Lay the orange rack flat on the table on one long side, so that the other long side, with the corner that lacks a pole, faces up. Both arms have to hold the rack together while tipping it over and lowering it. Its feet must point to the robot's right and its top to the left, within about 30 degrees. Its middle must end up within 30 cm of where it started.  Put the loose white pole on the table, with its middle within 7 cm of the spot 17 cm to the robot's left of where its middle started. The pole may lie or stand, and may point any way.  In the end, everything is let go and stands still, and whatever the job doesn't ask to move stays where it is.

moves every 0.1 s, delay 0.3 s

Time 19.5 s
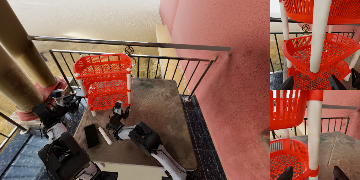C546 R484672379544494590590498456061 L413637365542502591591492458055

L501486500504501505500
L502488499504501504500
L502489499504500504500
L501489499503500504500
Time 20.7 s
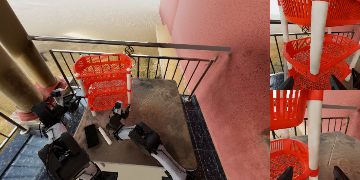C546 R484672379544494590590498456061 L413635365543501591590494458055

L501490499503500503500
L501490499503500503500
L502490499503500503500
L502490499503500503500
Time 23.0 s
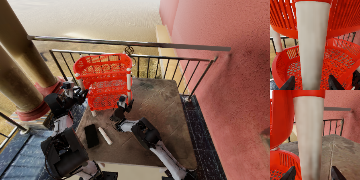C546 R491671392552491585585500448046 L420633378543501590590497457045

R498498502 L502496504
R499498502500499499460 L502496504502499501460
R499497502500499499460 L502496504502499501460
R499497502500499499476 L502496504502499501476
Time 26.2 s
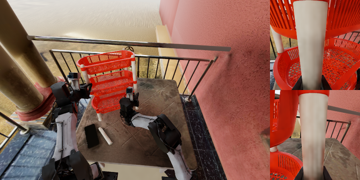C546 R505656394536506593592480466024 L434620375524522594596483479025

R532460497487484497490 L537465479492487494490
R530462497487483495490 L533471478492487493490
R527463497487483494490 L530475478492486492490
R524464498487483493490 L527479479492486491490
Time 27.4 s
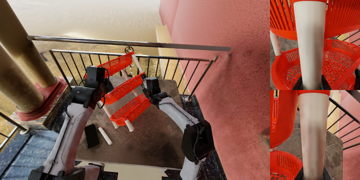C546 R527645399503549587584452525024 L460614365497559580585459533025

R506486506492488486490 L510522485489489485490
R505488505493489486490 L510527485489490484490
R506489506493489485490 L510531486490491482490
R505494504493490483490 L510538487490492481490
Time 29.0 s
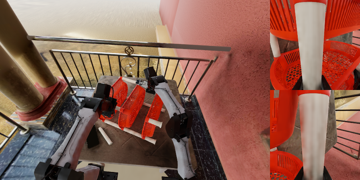C546 R531655406516576563529436571024 L468649355518582555532442575025

R497496498 L500515495498503498490
R497499497 L499517494497503498490
R496502496 L499518493497503499490
R496505496 L499520492496503499490
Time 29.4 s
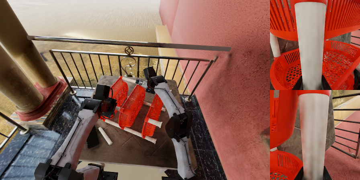C546 R531655406517575564528434570024 L468651356520580556531441574025

R497504494499500500490 L500519491495503498490
R498502492 L501517489495503498490
R499501491 L501515488494503498490
R499501491 L501515488494503498490
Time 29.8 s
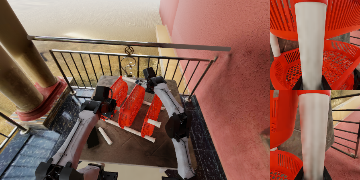C546 R531656408517574565529433568024 L467653357520579558531439573025

R499501491 L502515488494503498490
R499501491 L501515488494503498490
R499501491 L502515488494503498490
R499502491 L501514488494503498490
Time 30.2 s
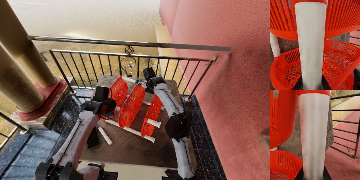C546 R531656408517573566529433568024 L467653357520579558531439573025

R499501491 L502514488494503498490
R499501491 L502514488494503498490
R499501491 L501514488494503498490
R499501491 L502514488494503498490
R499502491 L502515488494503498490
R499501491 L502514488494503498490
R499503491 L501519488494503498490
R499505491 L502523488494503498490
R499506491 L502525488494503498490
R500507491497500500490 L502527488493503499490
R500508491496500501490 L502526488492503499490
R499509490496500501490 L502526488492503499490
R499509490495500501540 L502525488492503499540
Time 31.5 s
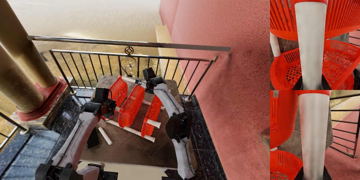C546 R531656408518572567528431567024 L467654357520578559530437572025

R499509490495500501540 L502525487492503499540
R499508491495500501532 L501522488492503499531
R500504494 L501514492494502500500
R501502496 L500511494496502500500
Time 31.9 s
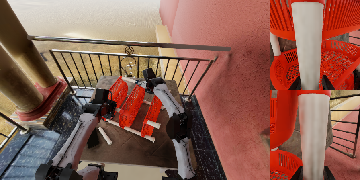C546 R530657407516574565528433569062 L467657356521579558531439573062

R501501497 L500510494496502500500
R501500497 L500509494497502500500
R501497498 L499503495497502500500
R501494499 L498497496497501500500
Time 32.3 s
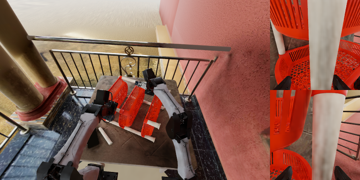C546 R530658406516575564527434570063 L468659356522580556531440574063

R498484492 L495486490497501499500
R496476484 L492476485
R494472475 L489471477
R493464469 L489468470
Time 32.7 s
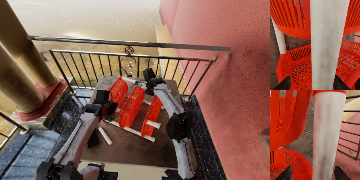C546 R530657406516576564527435571063 L467658355521581555531441575063

R496457471503503501500 L491473471
R499454475505504502500 L494481475498502500500
R503461482506504502500 L497494482496502500500
R506471489505504501500 L498501487496502500500
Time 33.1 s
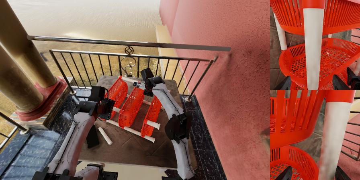C546 R527654400516578560525438574064 L464646351521580556530440574063

R507479493504504501500 L499501492497502499500
R507482494504504500500 L499501494
R506482495504504501500 L499500496
R506481495505504501500 L499499497
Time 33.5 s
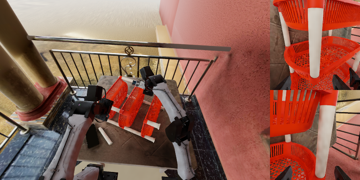C546 R526649397515578561525437573064 L464645347521581554531442575063

R506481495505504501500 L499500497
R506481496505504501500 L499500497
R506481496505504501500 L499500497
R506481496505504501500 L499500497
R506481496505504501500 L499500497
R506481496505504501500 L500500497
R506481496505504501500 L500499498
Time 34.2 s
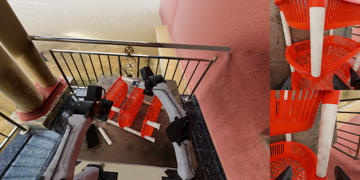C546 R526649396515578561525437574064 L463645347522582554531442575063

R505482496504504501500 L500499498
R503488497503503501500
R501495498
hold
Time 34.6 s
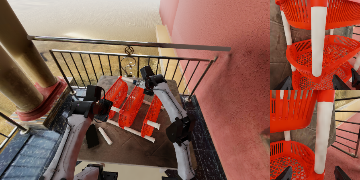C546 R527646396516576563527436572064 L463645346523582553532443576063

hold
hold
hold
hold
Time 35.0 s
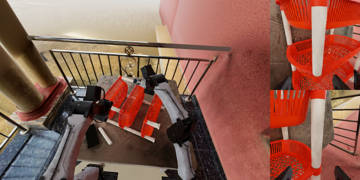C546 R527644396517575564529435570064 L463645346523582553532443576063

hold
hold
hold
hold
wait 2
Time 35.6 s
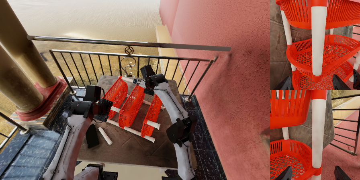C546 R527645395517575563529435570064 L463645346523582553532442575063

hold
hold
hold
hold
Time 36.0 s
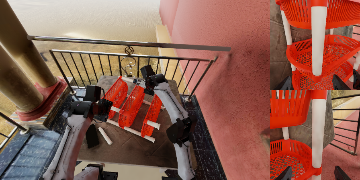C546 R527645395517575563529435570064 L463645346523582553532442575063

done
